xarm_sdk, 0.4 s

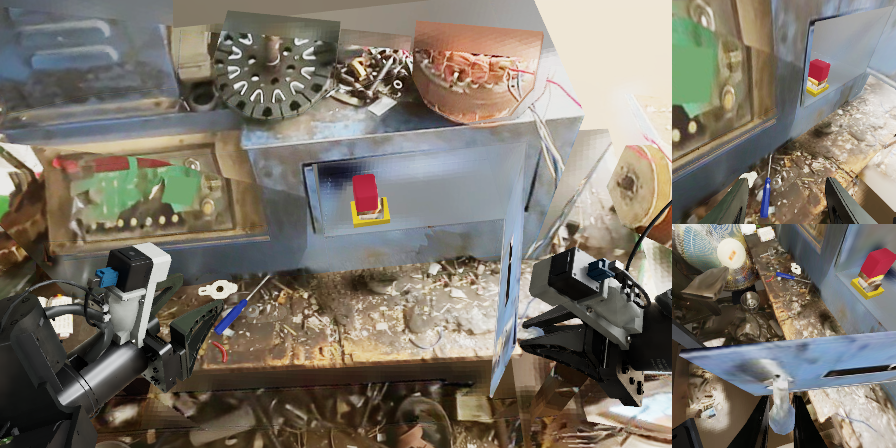R 174 -212 185, 49 66 -57, 80 -59 0, 18. L 334 98 172, 57 -75 -32, -79 -61 1, 57. Camera 3 -2 712, 56 -11 -82, -29 -95 -8
right.set_servo_cartesian([173.8, -212.2, 184.8, 179.7, -55.4, 53.9])
right.set_gripper_position(169)
left.set_servo_cartesian([333.8, 97.8, 172.4, 178.3, -71.3, -51.0])
left.set_gripper_position(527)

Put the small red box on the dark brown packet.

right.set_servo_cartesian([184.5, -196.2, 184.6, 180.8, -55.0, 45.9])
right.set_gripper_position(119)
left.set_servo_cartesian([333.8, 97.8, 172.6, 178.4, -71.3, -51.1])
left.set_gripper_position(525)
